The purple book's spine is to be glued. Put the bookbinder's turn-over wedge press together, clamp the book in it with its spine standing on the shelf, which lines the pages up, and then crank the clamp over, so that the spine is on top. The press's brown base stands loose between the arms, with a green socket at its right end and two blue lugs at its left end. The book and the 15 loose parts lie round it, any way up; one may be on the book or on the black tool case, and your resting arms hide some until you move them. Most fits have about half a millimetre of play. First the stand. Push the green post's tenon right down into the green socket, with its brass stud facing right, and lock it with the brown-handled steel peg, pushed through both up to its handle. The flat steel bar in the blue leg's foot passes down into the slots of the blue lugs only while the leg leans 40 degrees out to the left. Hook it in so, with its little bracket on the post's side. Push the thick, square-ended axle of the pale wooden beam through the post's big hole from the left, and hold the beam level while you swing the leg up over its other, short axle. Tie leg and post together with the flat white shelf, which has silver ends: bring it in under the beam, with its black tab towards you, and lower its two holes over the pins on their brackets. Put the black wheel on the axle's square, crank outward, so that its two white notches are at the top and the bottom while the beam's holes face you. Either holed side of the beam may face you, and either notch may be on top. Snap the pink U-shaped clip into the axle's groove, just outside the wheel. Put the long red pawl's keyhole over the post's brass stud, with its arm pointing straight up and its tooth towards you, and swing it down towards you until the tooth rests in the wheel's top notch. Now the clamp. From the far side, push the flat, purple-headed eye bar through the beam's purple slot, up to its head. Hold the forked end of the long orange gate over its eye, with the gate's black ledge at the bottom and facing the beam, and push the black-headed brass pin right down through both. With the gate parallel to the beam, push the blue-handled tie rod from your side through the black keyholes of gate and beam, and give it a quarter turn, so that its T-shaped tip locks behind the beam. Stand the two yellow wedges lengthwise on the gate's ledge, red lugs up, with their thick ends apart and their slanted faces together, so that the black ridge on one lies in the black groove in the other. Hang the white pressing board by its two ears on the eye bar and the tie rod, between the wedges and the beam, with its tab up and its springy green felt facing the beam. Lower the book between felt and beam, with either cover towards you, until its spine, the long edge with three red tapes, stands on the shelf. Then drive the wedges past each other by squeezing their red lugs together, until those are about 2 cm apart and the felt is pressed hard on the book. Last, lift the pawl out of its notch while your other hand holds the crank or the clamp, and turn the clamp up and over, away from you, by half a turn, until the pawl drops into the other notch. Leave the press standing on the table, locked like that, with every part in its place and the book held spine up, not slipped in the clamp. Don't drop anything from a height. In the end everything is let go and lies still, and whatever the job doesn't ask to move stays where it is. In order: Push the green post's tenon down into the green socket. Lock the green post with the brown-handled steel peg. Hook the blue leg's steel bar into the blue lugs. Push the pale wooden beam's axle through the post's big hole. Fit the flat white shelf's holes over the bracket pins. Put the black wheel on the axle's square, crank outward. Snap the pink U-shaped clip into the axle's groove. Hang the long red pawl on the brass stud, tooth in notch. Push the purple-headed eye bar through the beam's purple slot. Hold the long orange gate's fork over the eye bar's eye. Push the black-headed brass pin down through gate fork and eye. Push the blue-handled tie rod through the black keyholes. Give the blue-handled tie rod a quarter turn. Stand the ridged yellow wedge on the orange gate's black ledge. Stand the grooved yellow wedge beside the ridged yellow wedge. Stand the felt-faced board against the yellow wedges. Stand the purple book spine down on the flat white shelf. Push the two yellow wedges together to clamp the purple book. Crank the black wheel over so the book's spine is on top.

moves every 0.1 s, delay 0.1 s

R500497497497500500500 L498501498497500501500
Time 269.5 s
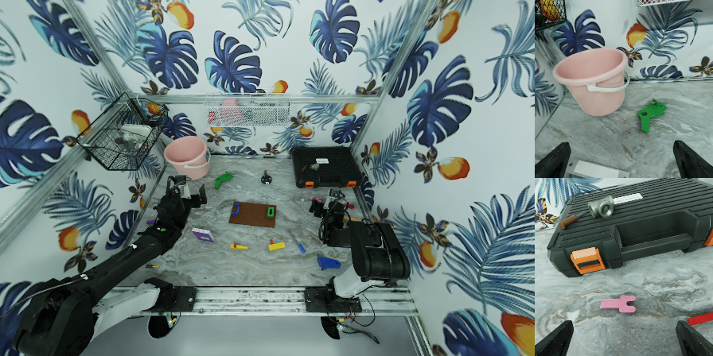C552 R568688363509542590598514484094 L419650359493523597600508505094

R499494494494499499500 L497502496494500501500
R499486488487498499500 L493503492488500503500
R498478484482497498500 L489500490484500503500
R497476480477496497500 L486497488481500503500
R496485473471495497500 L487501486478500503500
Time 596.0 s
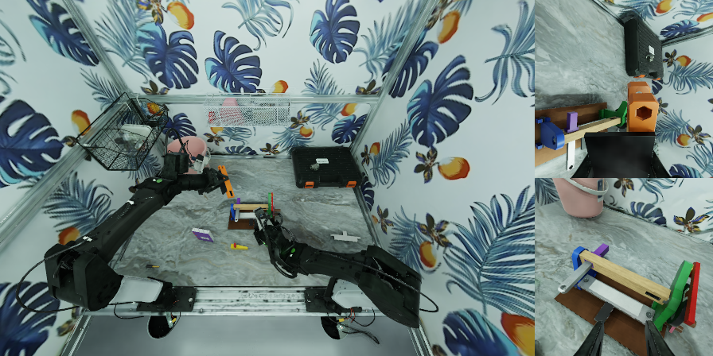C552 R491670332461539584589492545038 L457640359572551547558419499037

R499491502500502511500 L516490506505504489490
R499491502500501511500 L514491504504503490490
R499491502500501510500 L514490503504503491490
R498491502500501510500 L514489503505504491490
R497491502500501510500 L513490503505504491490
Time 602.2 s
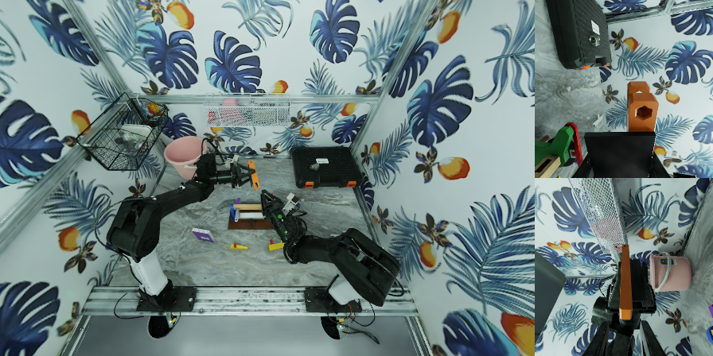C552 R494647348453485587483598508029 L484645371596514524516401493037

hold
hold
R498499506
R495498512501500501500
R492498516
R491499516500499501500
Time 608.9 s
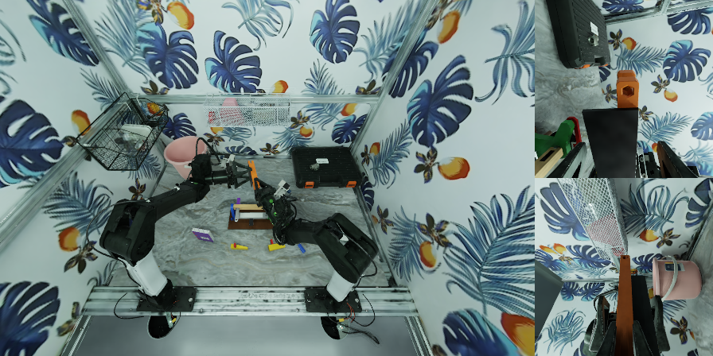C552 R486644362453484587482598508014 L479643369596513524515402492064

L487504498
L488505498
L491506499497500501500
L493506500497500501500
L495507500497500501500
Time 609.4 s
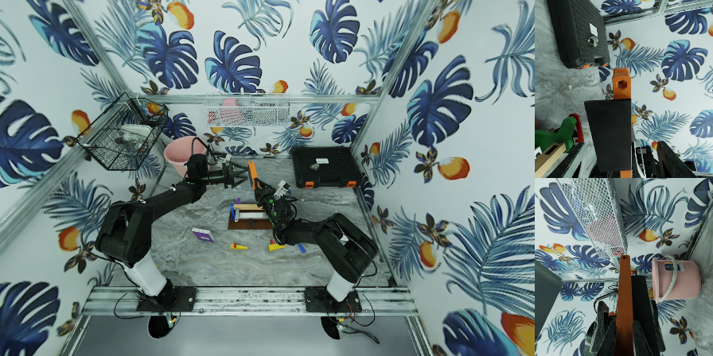C552 R487645362453484587482598508014 L477642369596512524515402491064

L495507500496500501500
L495507501496499501500
L495507501497499501500
L496506501
L497504500
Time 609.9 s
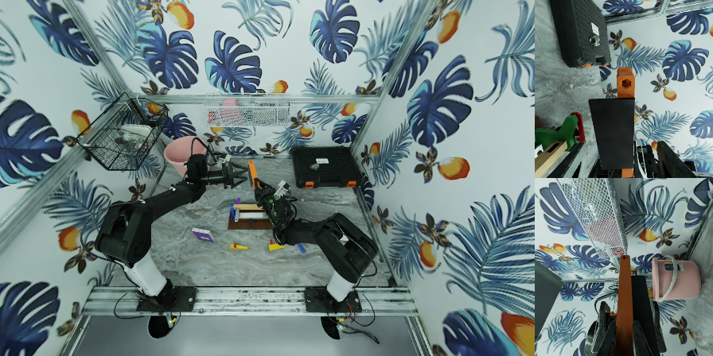C552 R487645362453484587482598508014 L476643369596513525516402492064

L499502500
hold
hold
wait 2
L495500496498498501500
L490500493497495502500
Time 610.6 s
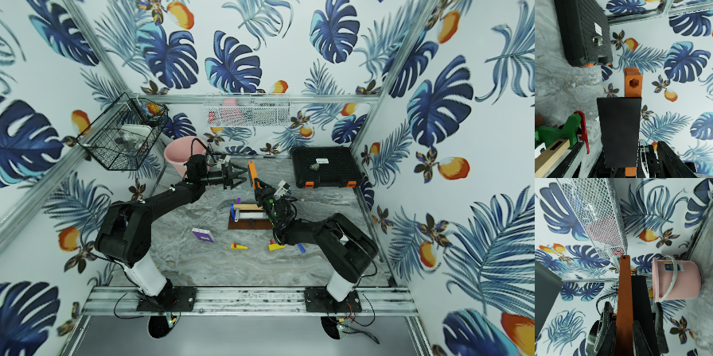C552 R487645362453484587482598508014 L476644368596514525516402494064

L478501486493489504500
L469501482491483506500
L475502489493485506500
L473504489491484507500
L470510489488482508500
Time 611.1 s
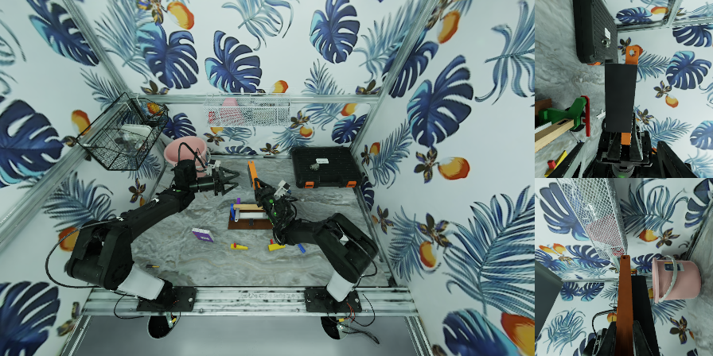C552 R487645362453484587482598508014 L467640360591520535521402501064

L474516491488484507500
L471513488488483508500
L469512486487481509500
L473515489487484508500
L469513486487483509500
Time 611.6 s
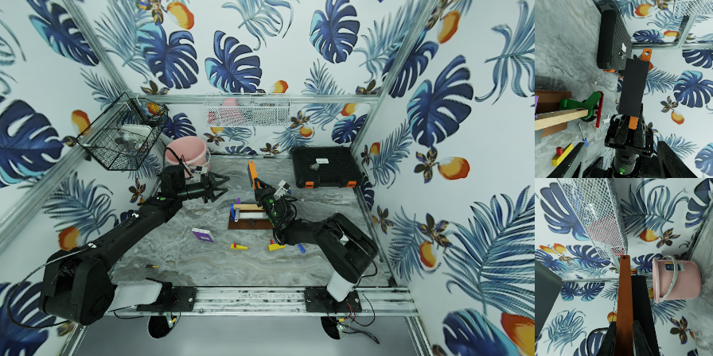C552 R487644362453484587482598508014 L456641352581532549527405516064

L466515485485481509500
L471517488486484508500
L469516484486483509500
L466517482484482510500
L470517486485484509500
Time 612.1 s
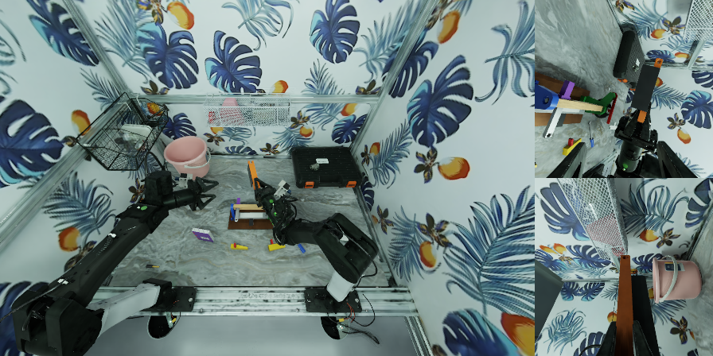C552 R487644362453484587482598508014 L446642345569544558532410531064

L467514483485483509500
L465513481485482510500
L469509485487484509500
L467505483488484510500
L464505481487483510500
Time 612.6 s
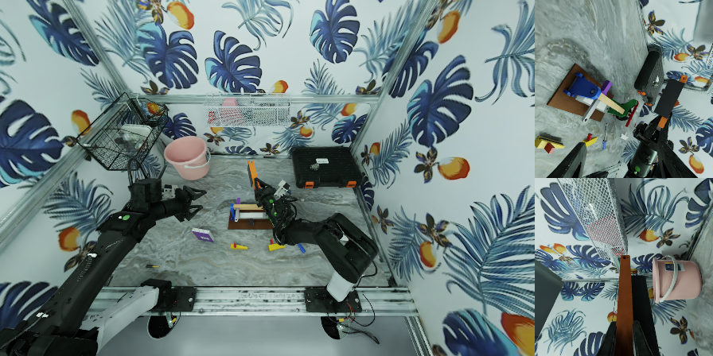C552 R487644362453484587482598508014 L435644337554558561534419547064

L468506484488485509500
L467511481487486508500
L466516479485487508500
L467518480485488507500
L468521478485490506492
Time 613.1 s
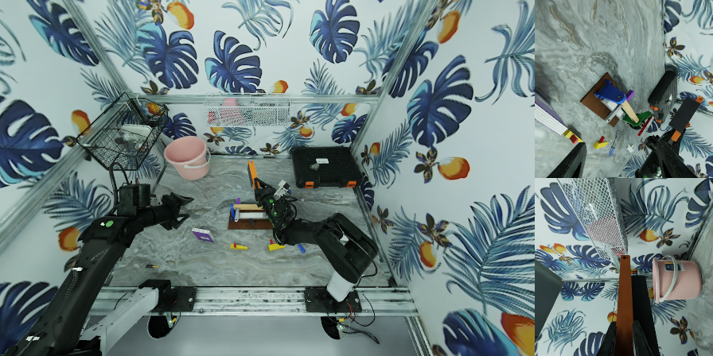C552 R487644362453484587482598508014 L423648329538571559531430564064

L469523477485492505492
L468526476483493504495
L479522481486496503500
L482526479485497502493
L480529477484497501493
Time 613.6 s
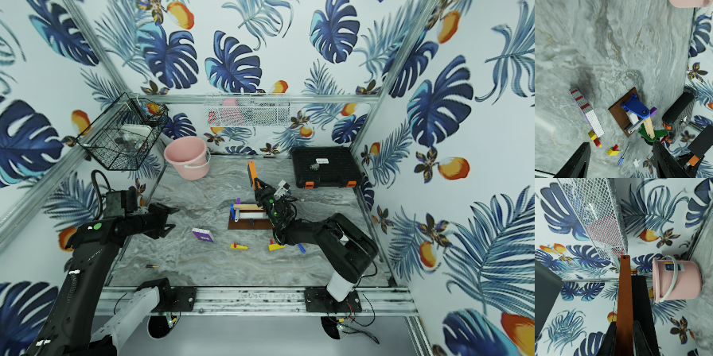C552 R487644362453484587482598508014 L412654323529580553527440575054

L473535473481495501500
L481528478484497500500
L483527478484499499494
L481528476484498499494
L475532472482496500500
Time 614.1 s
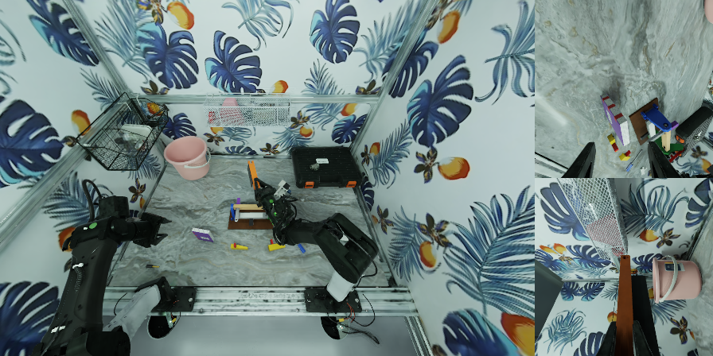C552 R487644362453484587482598508014 L402662315523587543521453586045

L484526477484498499500
L483525476484498500494
L478527474483497500494
L472532469480495501500
L480526474483497500500
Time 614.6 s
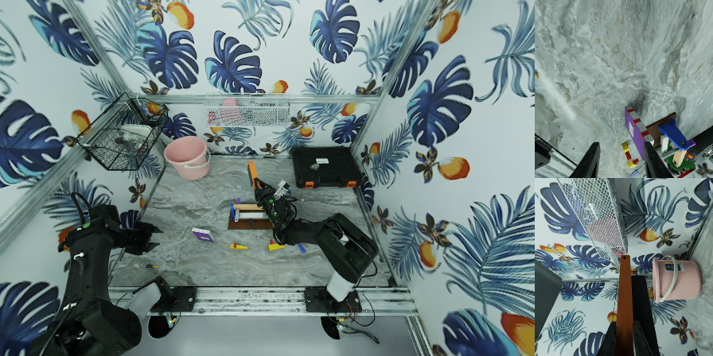C552 R487644362453484587482598508014 L392671308521593531514466593040

L481525474483498500494
L479526472482497500494
L475530469480495500500
L481525473483497500500
L483521477485498501494
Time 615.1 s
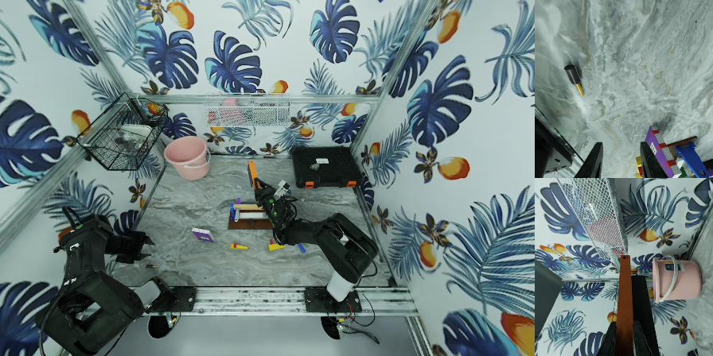C552 R487644362453484587482598508014 L384680300519597517508481598034

L485518480487498501494
L486518480486498500500
L488516480487498499500
L490514482488498499500
L493512484490498499500
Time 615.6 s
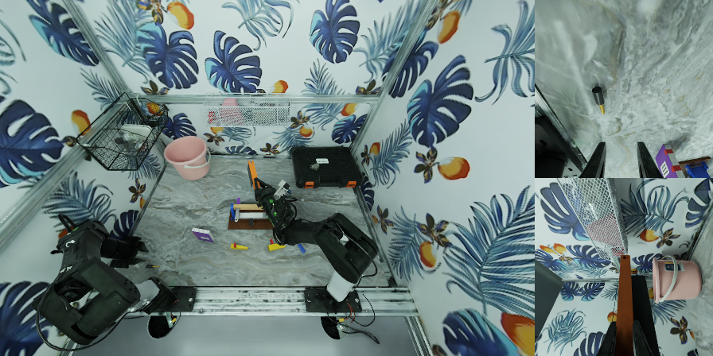C552 R487644362453484587482598508014 L378684297517598510505489599029

L495511485490499499500
L496511486490499498500
L496511485490498498500
L496511485490498498500
L498508487491498498500
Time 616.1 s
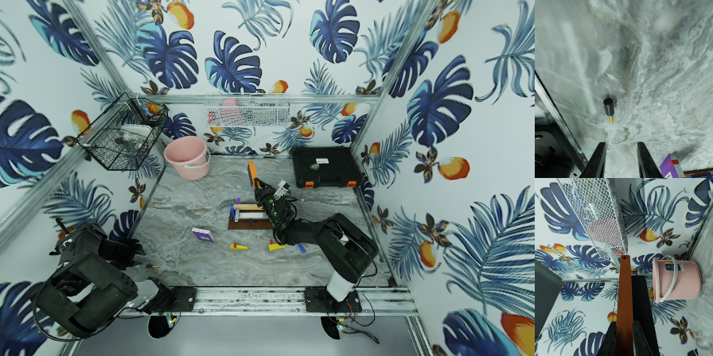C552 R487644362453484587482598508014 L375686295516599507503492600029

L500507488492499497500
L502506489493499497500
L502505490493500497500
L503505490493500497500
L503505490493500497500
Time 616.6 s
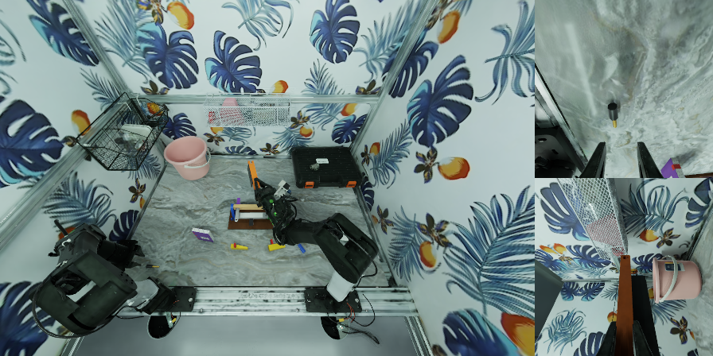C552 R487644362453484587482598508014 L374687294516599505503494600029

L503504492494500497500
L503502493495499498500
L503500495497499499500
L502499498
L502499499
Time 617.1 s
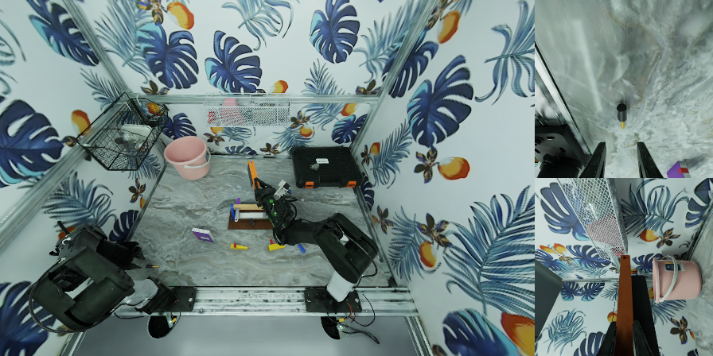C552 R487644362453484587482598508014 L375688292518598500503499600029

hold
hold
hold
hold
L501504502
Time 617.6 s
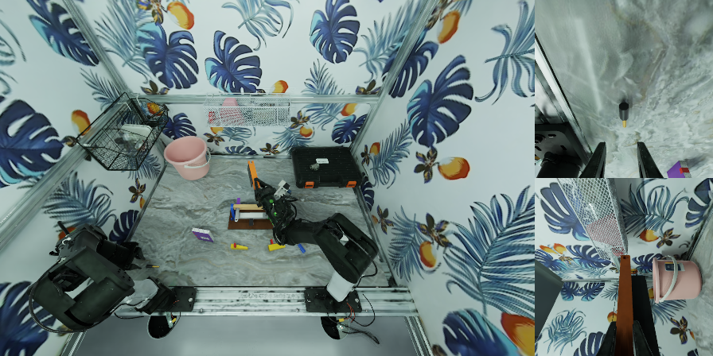C552 R487644362453484587482598508014 L375688292518598500502500600029

L501508502
L502517502
L501521503
L499522505
L496516506
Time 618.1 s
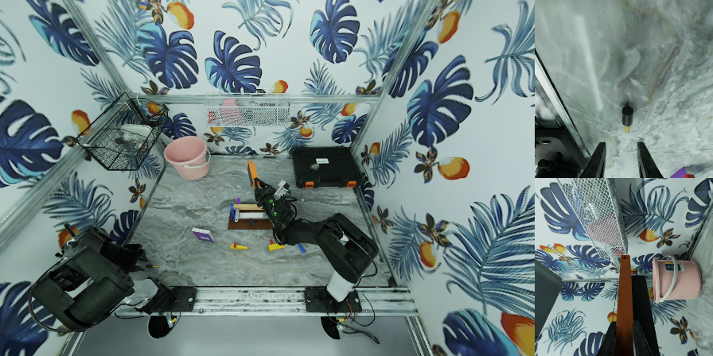C552 R487644362453484587482598508014 L377693290519598498502501600029

L495514507
L496513506
L498513505
L498511504
L497510504
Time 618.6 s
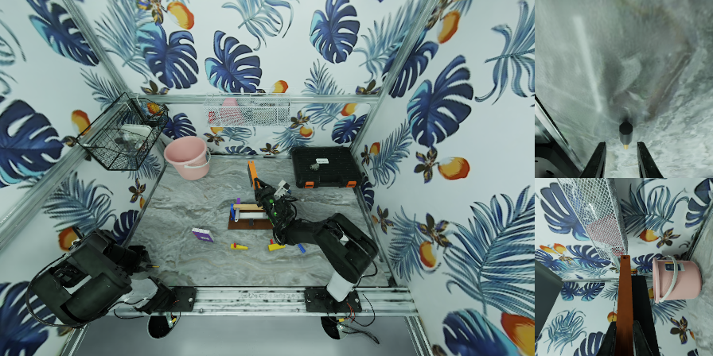C552 R487644362453484587482598508014 L377698291518598499502501600029

L498511504
L498511503
L499509503
L498507504
L498505504
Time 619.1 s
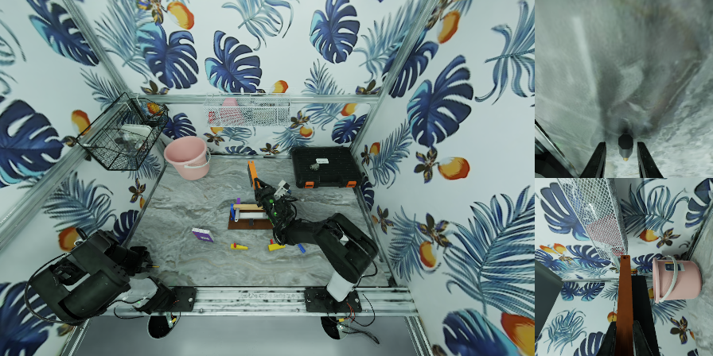C552 R487644362453484587482598508014 L377700291518598499502500600029

L499504503
L499504503
L500503502
L500503502
L500502501
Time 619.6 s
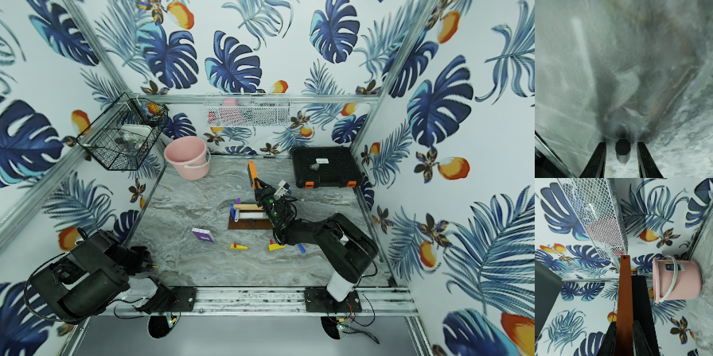C552 R487644362453484587482598508014 L376701292517598500502500600029

hold
hold
hold
L500499500500500499471
L500500500500500499471
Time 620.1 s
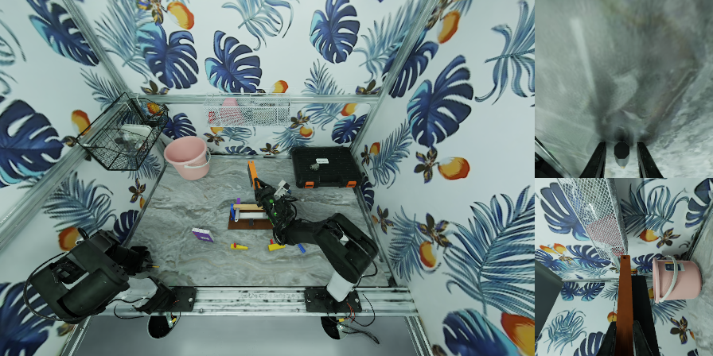C552 R487644362453484587482598508014 L376701292517599500502500600012

L500499500500500499489
L500499500500500500489
L501499500500500500489
L500499500
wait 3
R501499499501499497490 L500493500
R501497497502499493490 L500487500
R501494493504498486490 L501474502501501501490
R501494490505496479490 L500462505502503504490
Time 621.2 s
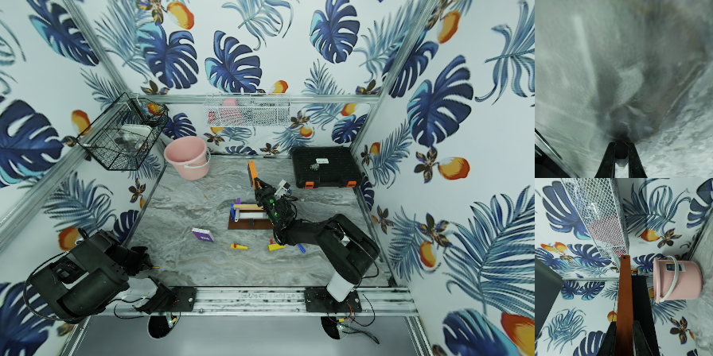C552 R487642361452483586485598510014 L377699291519598498502501600012

R501497489506495474490 L509457509505507509490
R499501489505494471490 L519459510506512511490
R497506489505494469490 L528464510506514513490
R496509488504493468490 L528467511506514514490
R496512492502494475490 L517478507503508511490
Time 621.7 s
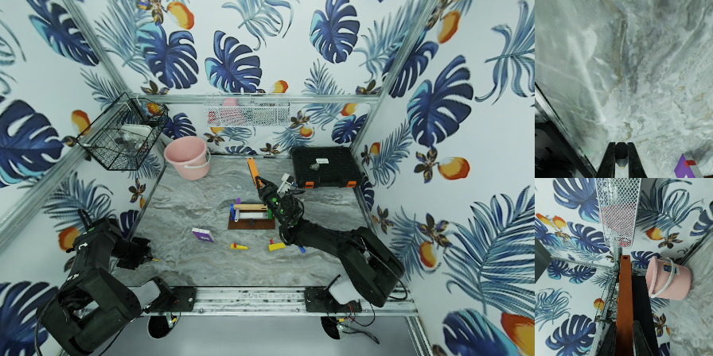C552 R489635357444488582511597521014 L385685297506600507522492597012

R497511492503494476490 L514478507504507512490
R497508492504493475490 L513476509505507514490
R498502489506492473490 L518470514507511516490
R499496488508491473490 L517467516509510517490
R498492488509490473490 L515468515509508517490
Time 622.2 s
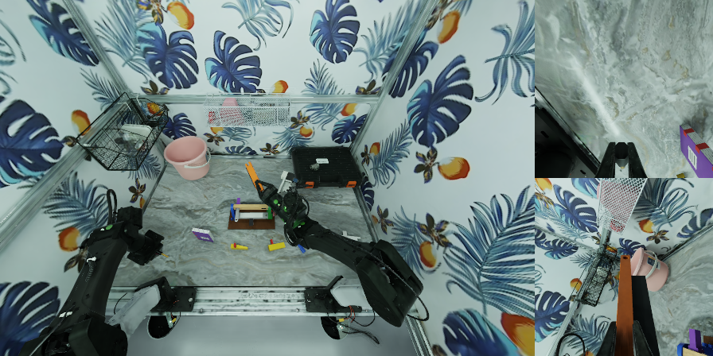C552 R490635352437499577535589530014 L396676301495599513544491590012

R498493488510489473490 L514470514509507517490
R498496487509488472490 L514469515510507517490
R498497486509488472490 L514468516511507518490
R498501486510487473490 L516466518512508518490
R498506485510486474490 L516465519513508519490
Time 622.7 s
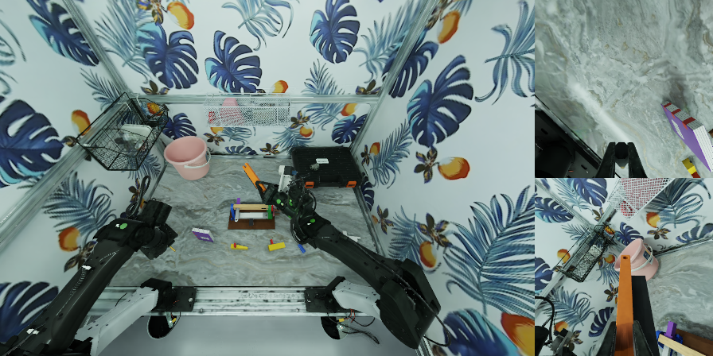C552 R490630348429509570555570546014 L407666305482595524564493576012

R499519485510485475490 L517464521513509519490
R499527484511485476490 L517463521514510519490
R499534483512484477490 L518463522515511518490
R500542482512483477490 L518463522516512517490
R501547482512482478490 L518469522518512515490
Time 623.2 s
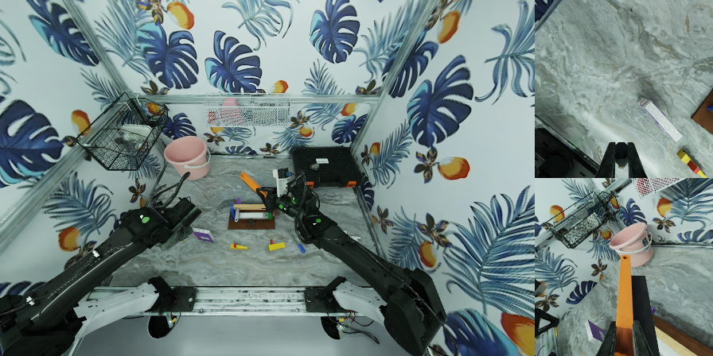C552 R491637343423520560562545565014 L419656312470587539581501559012

R501547482512481479490 L520475522519513513490
R500546481513480481490 L522485522521515509490
R499546481514480483490 L526490525523516505490
R499548481514479484490 L529497527524517503490
R499547482515478485490 L531499527525517502490
